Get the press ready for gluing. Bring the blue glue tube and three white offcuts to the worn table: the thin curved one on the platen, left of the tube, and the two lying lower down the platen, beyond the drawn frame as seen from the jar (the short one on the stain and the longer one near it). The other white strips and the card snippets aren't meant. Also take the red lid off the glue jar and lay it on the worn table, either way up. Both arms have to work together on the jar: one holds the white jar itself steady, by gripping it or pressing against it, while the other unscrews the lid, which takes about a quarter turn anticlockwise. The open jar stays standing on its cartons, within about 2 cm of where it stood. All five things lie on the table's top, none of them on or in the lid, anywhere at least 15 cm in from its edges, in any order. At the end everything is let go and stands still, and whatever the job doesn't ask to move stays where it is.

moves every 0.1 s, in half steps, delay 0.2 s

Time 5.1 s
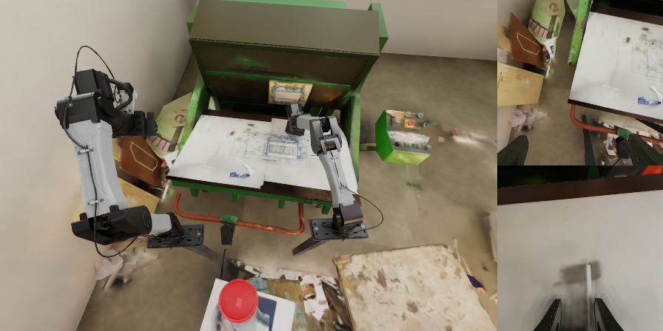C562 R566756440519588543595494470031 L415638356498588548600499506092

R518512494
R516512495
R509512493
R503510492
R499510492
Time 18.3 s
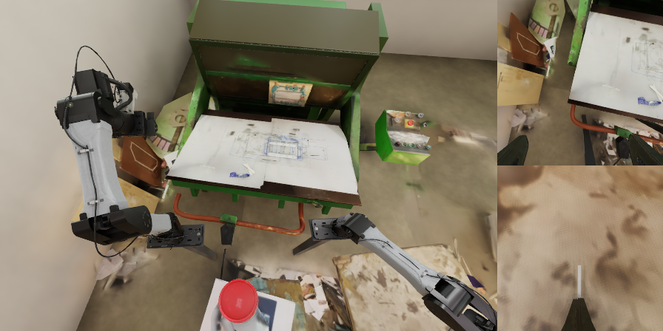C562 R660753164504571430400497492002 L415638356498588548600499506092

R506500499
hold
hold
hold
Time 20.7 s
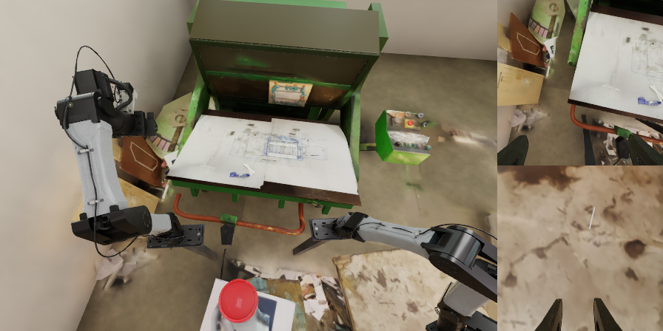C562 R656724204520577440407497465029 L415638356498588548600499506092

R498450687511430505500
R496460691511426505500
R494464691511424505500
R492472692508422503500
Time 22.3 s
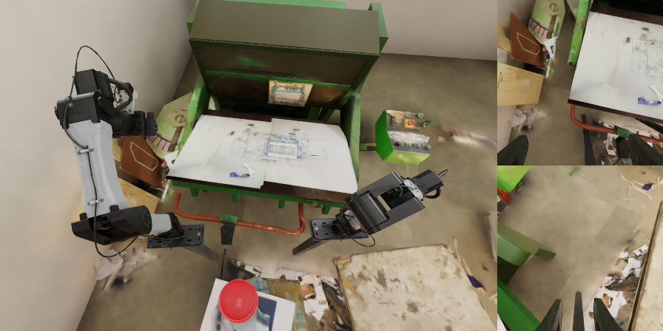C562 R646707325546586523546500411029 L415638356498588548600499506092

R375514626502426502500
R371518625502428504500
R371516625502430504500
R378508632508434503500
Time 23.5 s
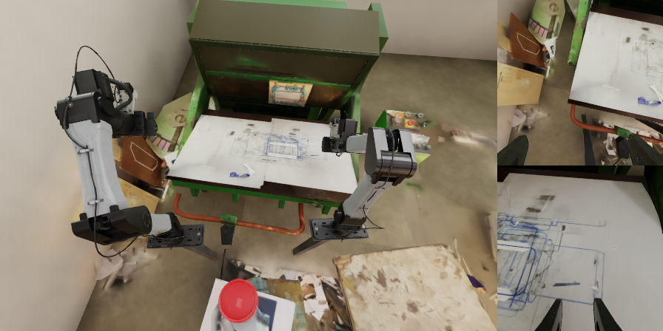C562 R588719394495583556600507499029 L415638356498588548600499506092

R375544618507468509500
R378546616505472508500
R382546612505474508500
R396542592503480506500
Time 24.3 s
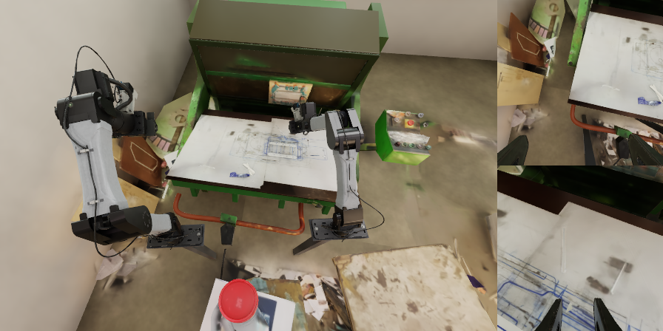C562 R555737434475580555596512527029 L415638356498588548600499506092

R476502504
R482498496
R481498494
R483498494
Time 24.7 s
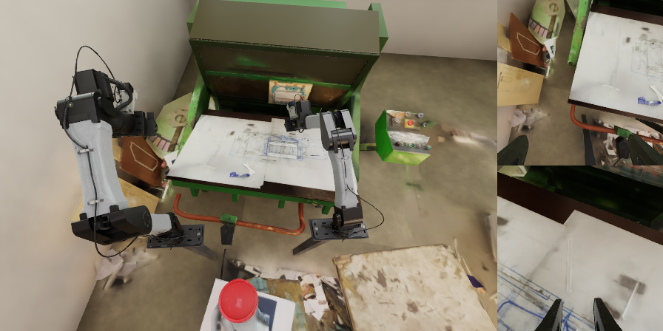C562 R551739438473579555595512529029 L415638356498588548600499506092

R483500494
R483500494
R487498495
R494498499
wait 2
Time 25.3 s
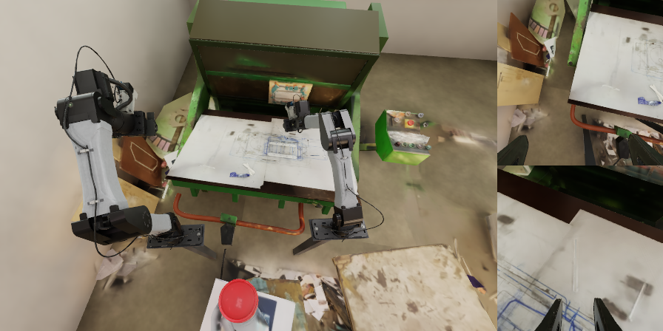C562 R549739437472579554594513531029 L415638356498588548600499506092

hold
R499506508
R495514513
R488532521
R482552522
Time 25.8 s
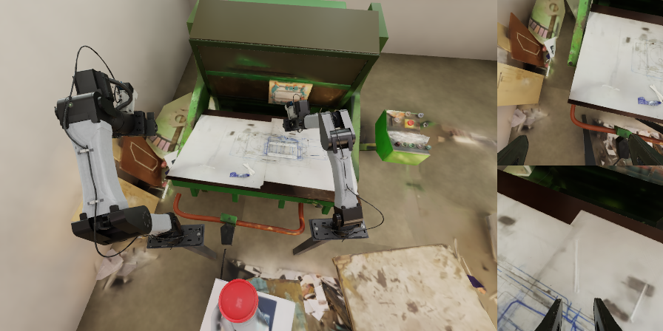C562 R549739438471579554594513531029 L415638356498588548600499506092

R476570522498502496500
R476578522
R483568516498504496500
R491558511498504496500
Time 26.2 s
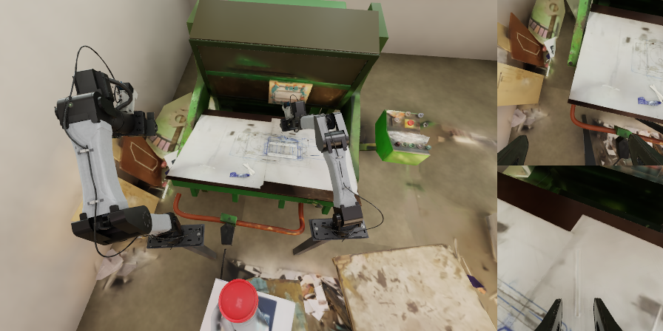C562 R545747443470579554594514531029 L415638356498588548600499506092

R501542508500504496500
R503530508502504496500
R502528504
R502526502
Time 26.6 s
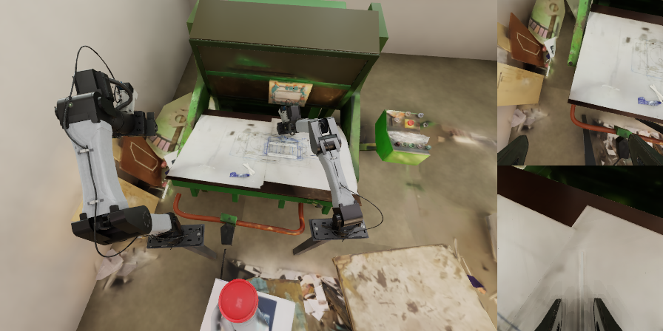C562 R543756444471580553594514531029 L415638356498588548600499506092

R502524500
R504522496
R503522494
R503522492
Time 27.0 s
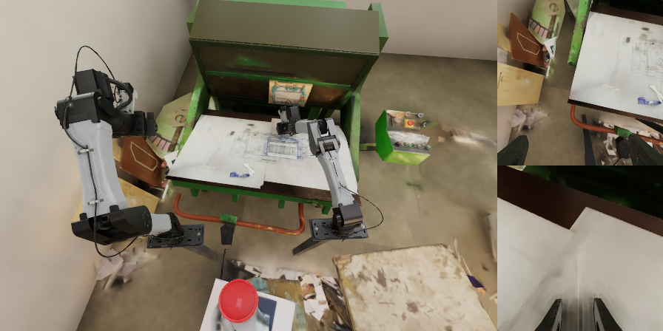C562 R542757446471579554594514531029 L415638356498588548600499506092

R503522492
R503522492
R505520491
R505520489
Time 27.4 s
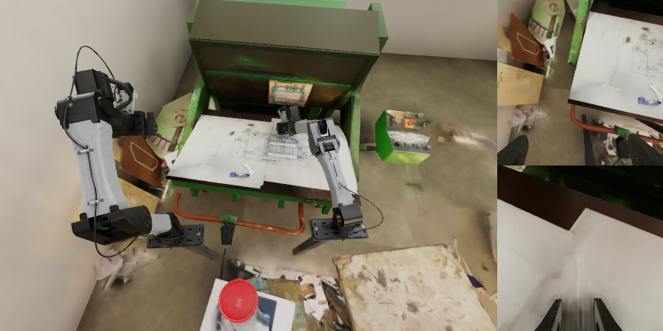C562 R542757446471579555594513530029 L415638356498588548600499506092

R505518489
R505518489
R505518489
R503518490
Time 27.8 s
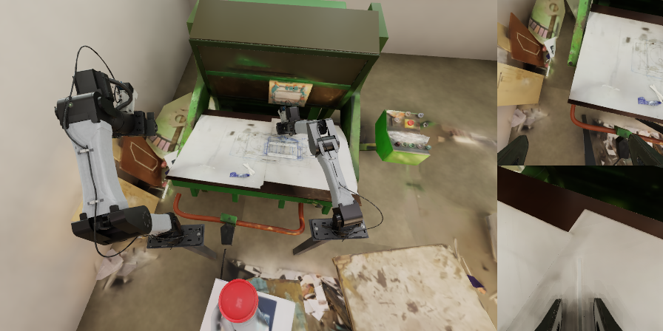C562 R542757446472578555595513530029 L415638356498588548600499506092

R503518490
R505516489
R503516490
R503516490
R503516490
R503514490
R503516490
R503514490
R503514490
R503514490496500498495
R503512492496500498495
R505512491496500498492
R507510493496500498492
R507510493498500498492
R510508495498502498492
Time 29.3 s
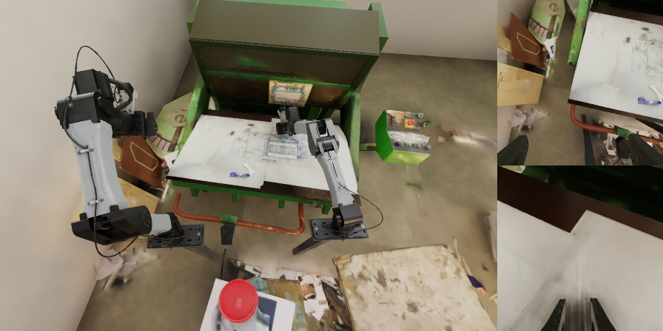C562 R541757446472578556594513530021 L415638356498588548600499506092

R512502495496502498493
R512494497496502498494
R514474501498502498495
R518456504498502498495
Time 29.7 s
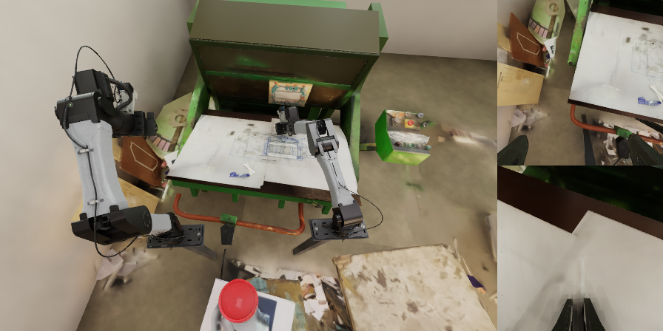C562 R541757446472578556594513531010 L415638356498588548600499506092

R526432502498502498495
R530410501
R532396503
R533384511508500503500
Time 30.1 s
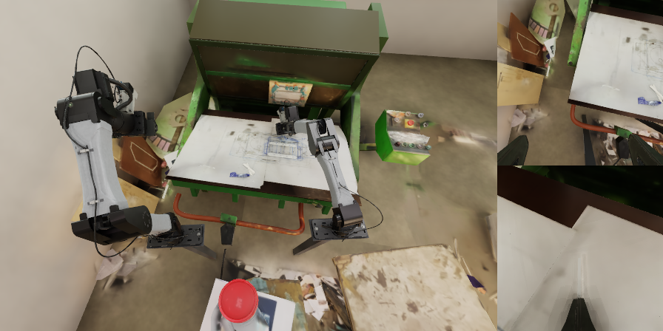C562 R542757444473581552595512530001 L415638356498588548600499506092

R528382521513500505506
R523380528515500507500
R514382537519498506500
R506384544521498508500
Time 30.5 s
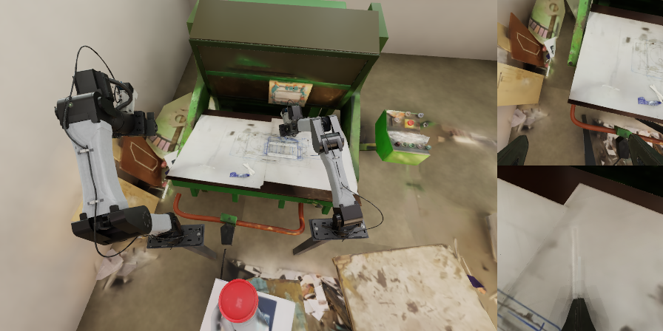C562 R547755438475585547595512528001 L415638356498588548600499506092

R503384548523498508500
R501386548523500508500
R503386548523500508500
R501386548523500508500
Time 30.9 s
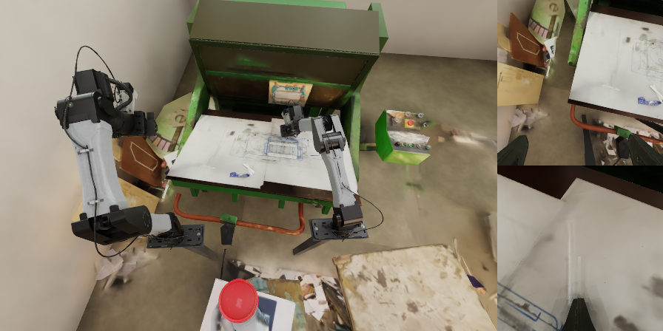C562 R548755437476585546595512528001 L415638356498588548600499506092

R499388550523500508500
R493394549521498506500
R488414539519496506500
R489442527513496505500
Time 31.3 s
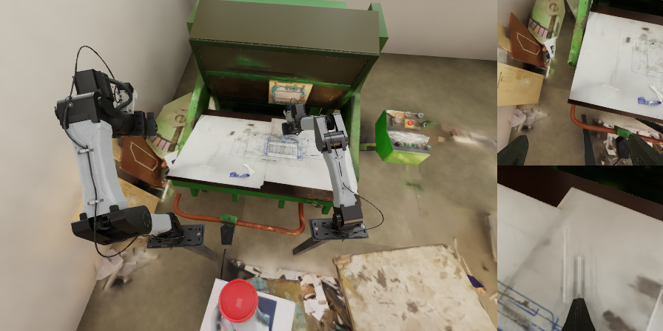C562 R549750439475584548595512527001 L415638356498588548600499506092

R491470515506498503500
R495488509
R499492506
R499492506
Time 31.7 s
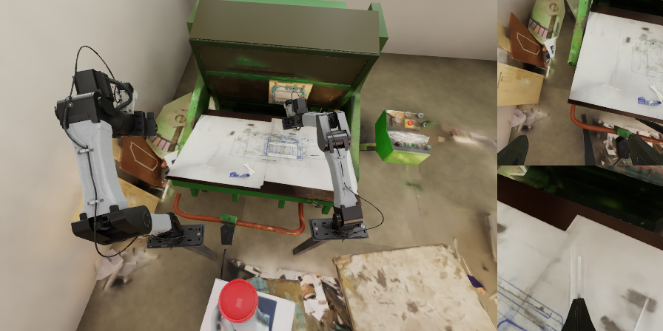C562 R548742443473581553595513529001 L415638356498588548600499506092

R498496504
R500496504
hold
hold
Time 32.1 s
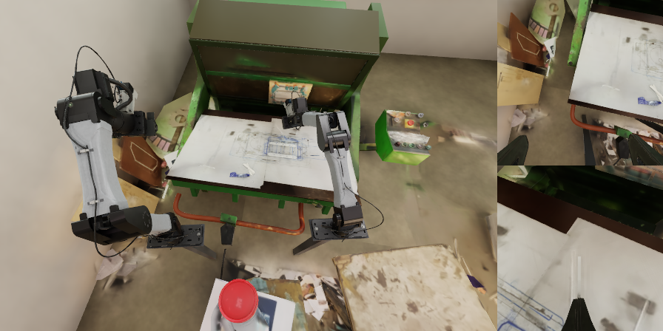C562 R548741444472580554595513530002 L415638356498588548600499506092

hold
R511496487
R522490474500504500500
R543478446500506500500
R559470428498508498500
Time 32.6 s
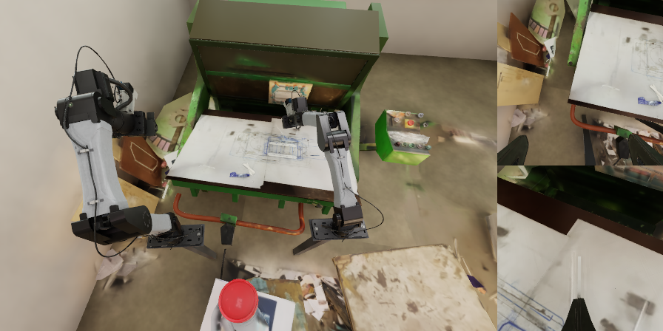C562 R548740443472580554595513530002 L415638356498588548600499506092

R581464402496512498500
R594458387496516496500
R604458370493520495500
R608460365493522495500
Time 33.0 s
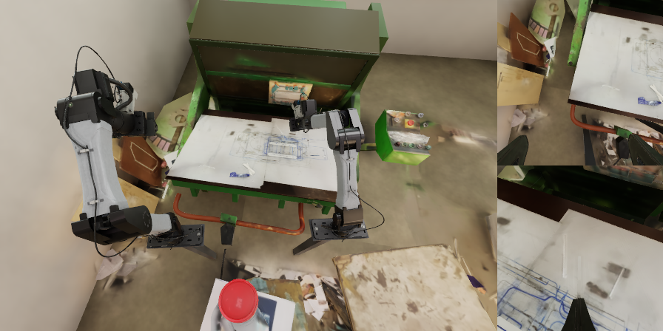C562 R558732432475579556596513525002 L415638356498588548600499506092

R611464361493526493500
R611468359493528491500
R613474359491532489500
R613476359491534489500
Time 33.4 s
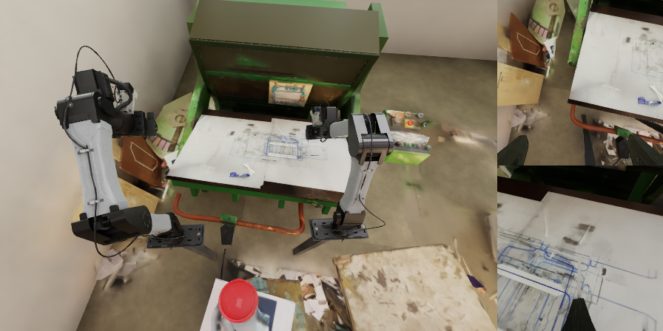C562 R575721411483580557598512512002 L415638356498588548600499506092

R615484355487540489500
R614492349485542489500
R614498349485548489500
R614502349485552491500
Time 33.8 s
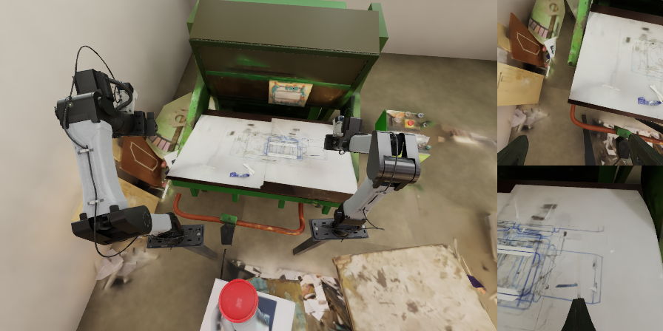C562 R594712389497581558599509493002 L415638356498588548600499506092

R614508347485558493500
R612512345485562495500
R605518341486568499500
R601522340486570501500
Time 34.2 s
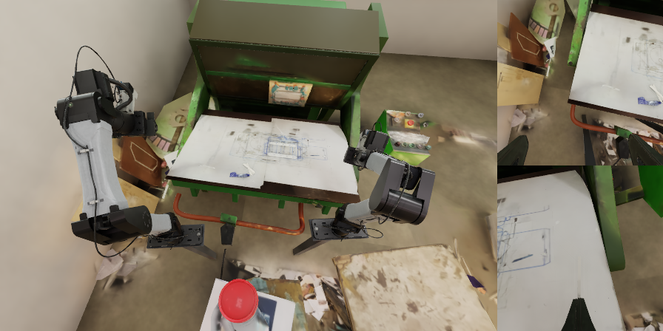C562 R614707367517583553593504464002 L415638356498588548600499506092

R593526336488574503500
R585530333488576505500
R572532328491578507500
R562534327491578509500
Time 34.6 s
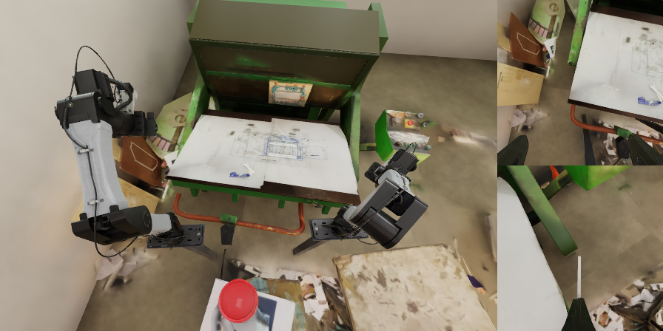C562 R634705342538583541571502430002 L415638356498588548600499506092

R550536325493578509500
R542536325493578511500
R532538324495576513500
R528538327497574512500
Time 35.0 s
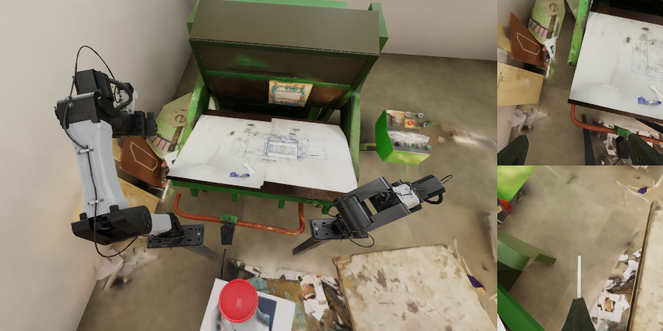C562 R648705314552583519532502405002 L415638356498588548600499506092

R526536327497572510500
R528528329499570506500
R526526329496570500500
R520530327496572500500
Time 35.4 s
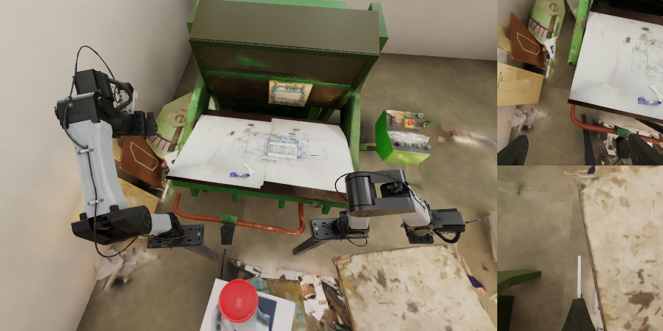C562 R655708284553584495488502401002 L415638356498588548600499506092

R514536326494574499500
R511540324492576497500
R507546325490576497500
R503552325487576495500
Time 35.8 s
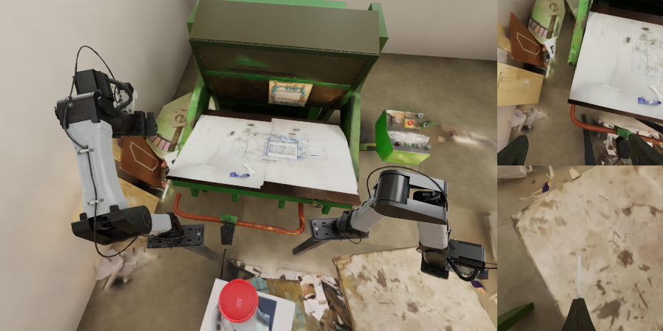C562 R661709255552581472451501413002 L415638356498588548600499506092

R501560325485574495500
R498566327485572495500
R496572330486570497500
R494576332484568498500
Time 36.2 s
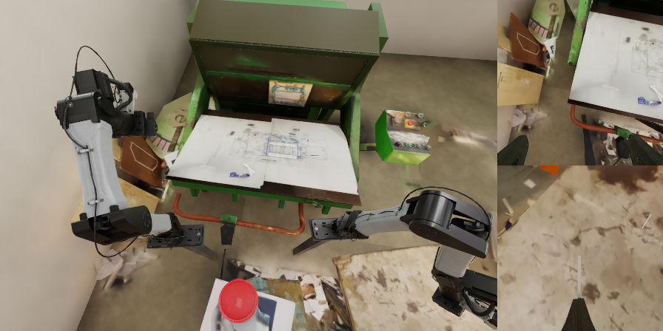C562 R667713225543573447423500436002 L415638356498588548600499506092

R494584334484562498500
R493592338484558498500
R489604344488552499500
R488614352490546501500
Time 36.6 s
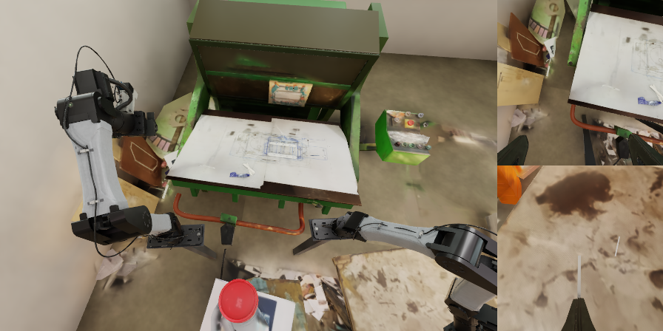C562 R671721195528565429407500463001 L415638356498588548600499506092

R486624379494536505500
R481632403499528506500
R478630442503520508500
R477624468505514508500
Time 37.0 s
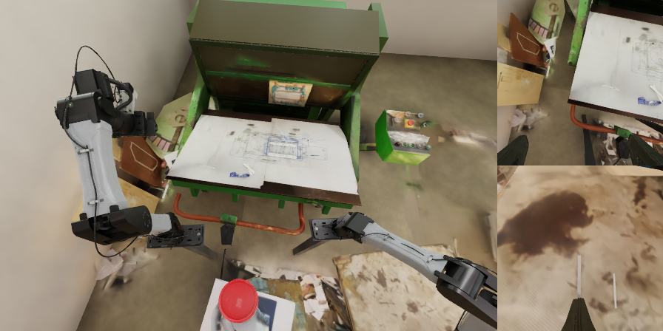C562 R675733169516558420402502482001 L415638356498588548600499506092

R475608492507510507500
R474596504507508507500
R473580511507508509500
R473568513505508508500
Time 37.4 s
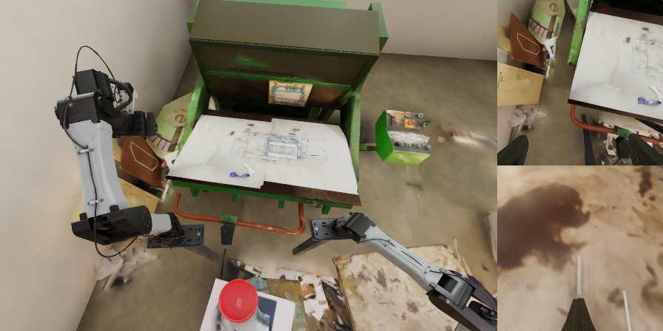C562 R675744161512557419401502486001 L415638356498588548600499506092

R473562513505508508500
R471562513505508508500
R473560513505508508500
R471562515505508508500
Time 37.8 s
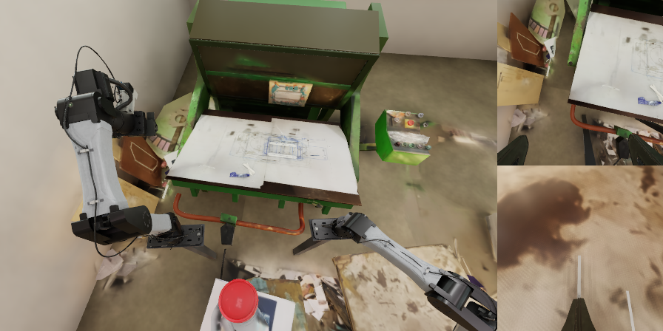C562 R675745161512558419401502486001 L415638356498588548600499506092

R473554515505506508500
R483534510505504506500
R490512503
R492508503
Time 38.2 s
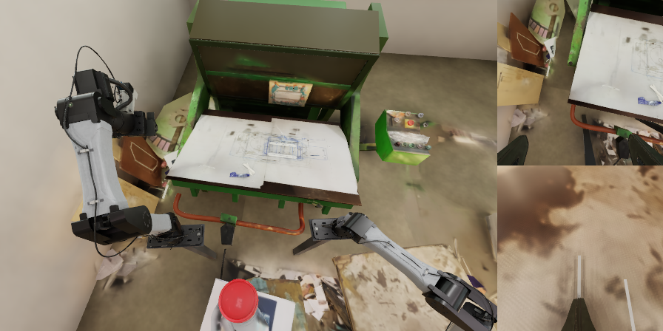C562 R673752162509559420401499489002 L415638356498588548600499506092

R494508503
R496508502
R496508502
R496506502
R496506502
R496506502
R496506502
R496506502
R498506502
R498506502
R498504502
R498504502
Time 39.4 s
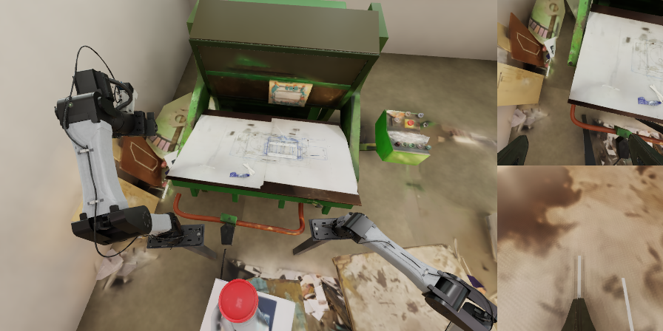C562 R672752162508559420401499490002 L415638356498588548600499506092

R498504502
R498504502
R498504502
R498504502
R498504502
R498504502
R498504502500500500529
R500504502500500500529
R502500502500500500515
R509500505
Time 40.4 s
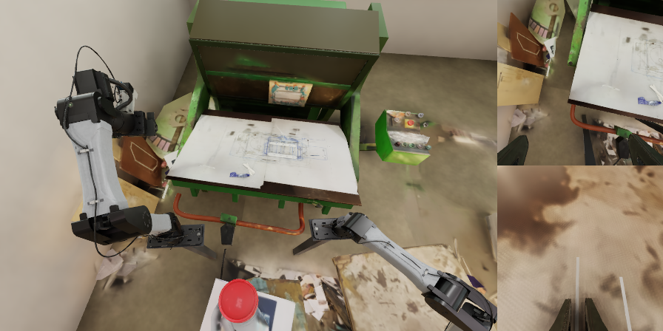C562 R671753162506560420400498491022 L415638356498588548600499506092

R509500505
R509500505
R505482506
R503466508
R499436528500496498500
R500404544500494498500
R505374576500488496500
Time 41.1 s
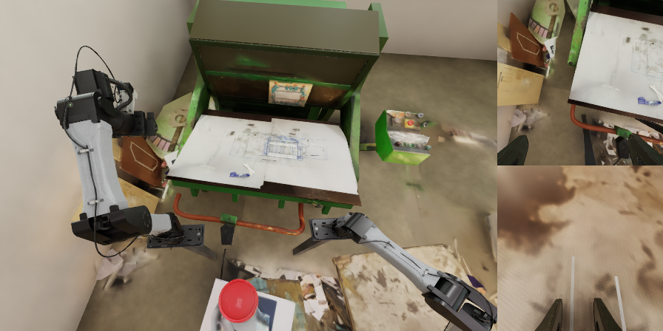C562 R670753163505560421400497491029 L415638356498588548600499506092

R517342593495480492500
R526324610493472489500
R529324618495466486500
R522346630501458490500
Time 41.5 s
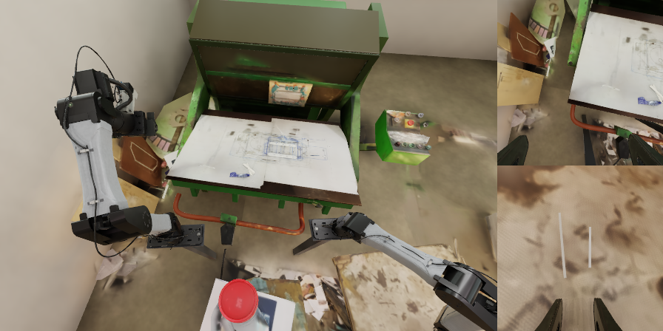C562 R663746181506568427402492485029 L415638356498588548600499506092

R517368641505452491500
R514386649510444495500
R515396655512438497500
R515404659512434497500
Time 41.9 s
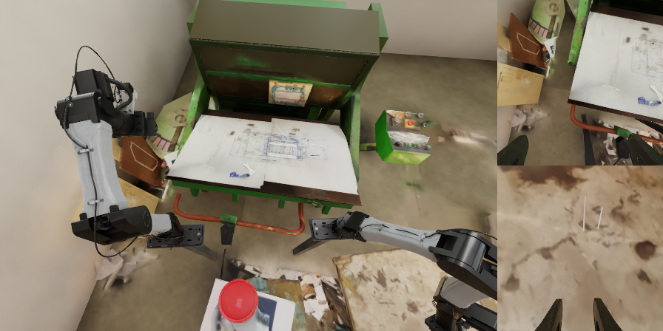C562 R661729206519573435407493465029 L415638356498588548600499506092

R517410661512430495500
R516420665510426497500
R512428668510422497500
R510434670508420495500
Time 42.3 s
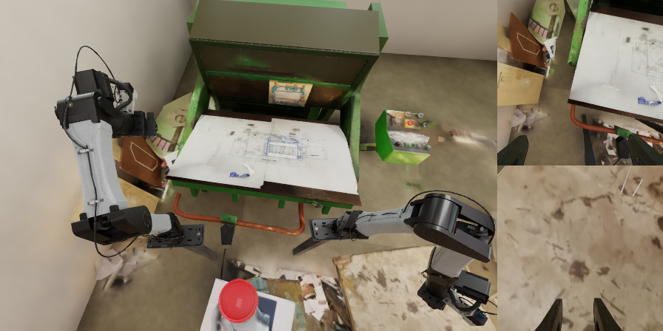C562 R657720234533583454423495436029 L415638356498588548600499506092

R508440672507420493500
R506446674505420491500
R502452675503420490500
R497458675501420488500
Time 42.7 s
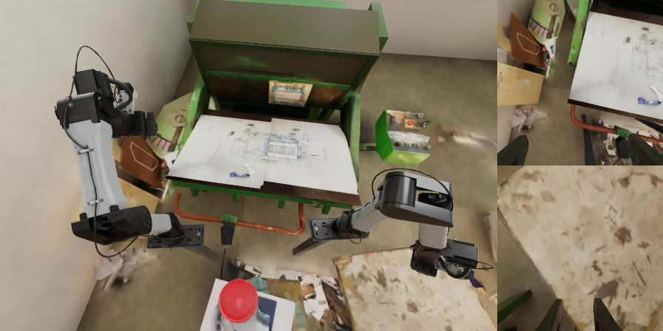C562 R654715263541588477455498411029 L415638356498588548600499506092

R491460676501422486500
R484462674501422486500
R478464673503424486500
R468466672505424487500
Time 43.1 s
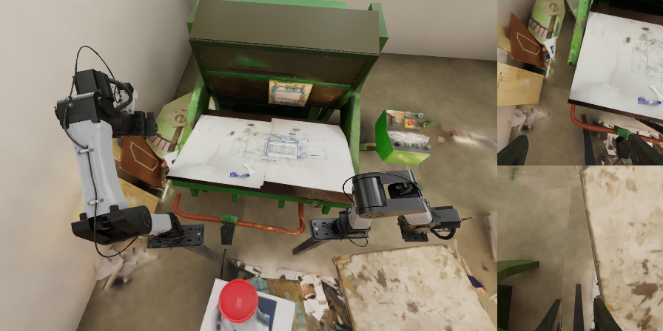C562 R650712293546589499499499400029 L415638356498588548600499506092

R460470671505424489500
R441470662507424489500
R429468657509424489500
R407470647509424489500
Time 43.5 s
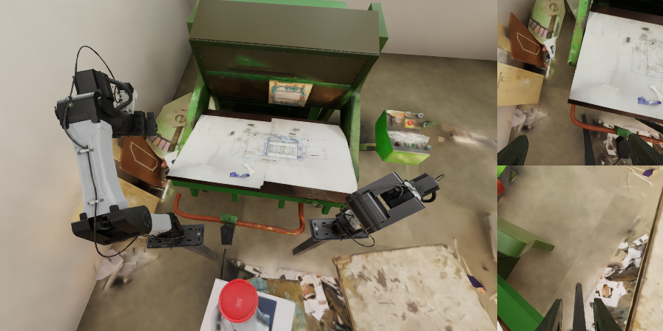C562 R642711321542589520543500410029 L415638356498588548600499506092

R395470639511424491500
R377468620511426491500
R365466605511426493500
R351464586514426495500
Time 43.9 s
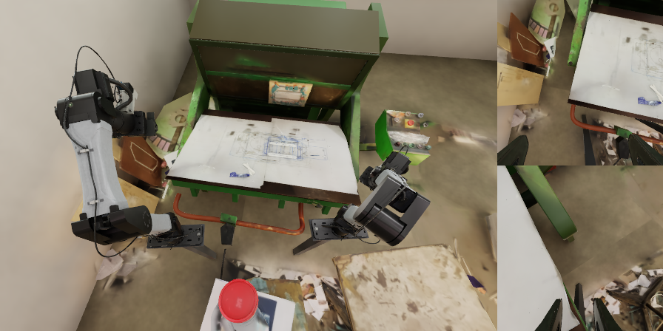C562 R624711344529589536578500438029 L415638356498588548600499506092

R346460571514426495500
R339454559516424498500
R334454552516424502500
R330446552519422508500
